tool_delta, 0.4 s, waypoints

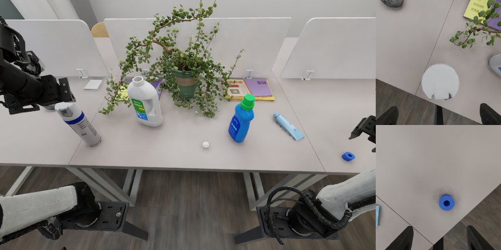R 587 447 291, 20 96 20, 65 2 -76, 63. L -399 305 347, -19 86 47, 93 0 37, 93. Camera 548, -1 77 64, 100 1 0

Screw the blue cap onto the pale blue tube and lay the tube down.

R495507506497498504499 L506501501500502500501
